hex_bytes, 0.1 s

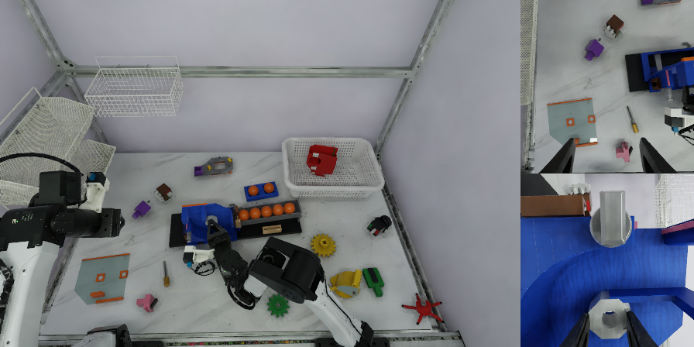R -144 804 461, -43 -2 90, 1 -100 -2, 34. L -370 623 365, -1 86 51, 100 0 2, 57. Camera 891, 1 76 65, 100 -1 0

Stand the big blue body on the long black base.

7EC80B8037EF8057FDFFF80080080080080080064E
